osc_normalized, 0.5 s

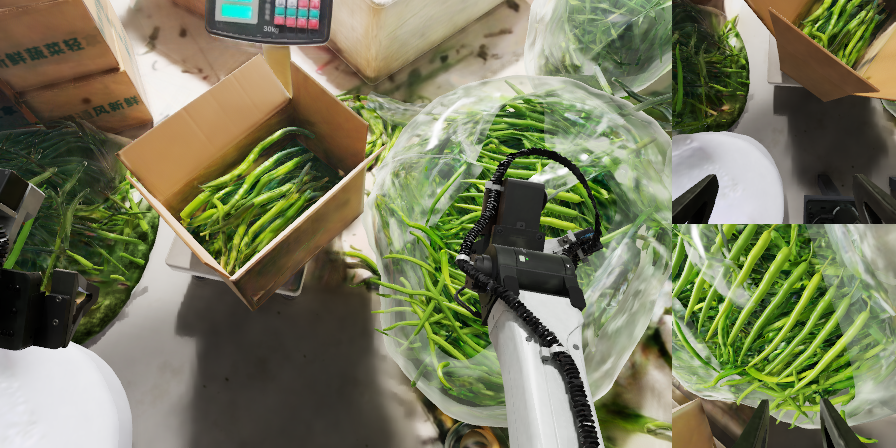R 387 -199 328, 37 -32 -87, -83 -53 -16, 37. L 218 316 488, 44 2 -90, 2 -100 -1, 94. Camera 140 -4 932, 42 8 -90, 19 -98 0

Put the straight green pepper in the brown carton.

[0.258, -0.025, -0.353, -0.041, -0.109, -0.604, 0.47, -0.001, -0.002, 0.004, 0.001, -0.007, 0.000, -1.00]
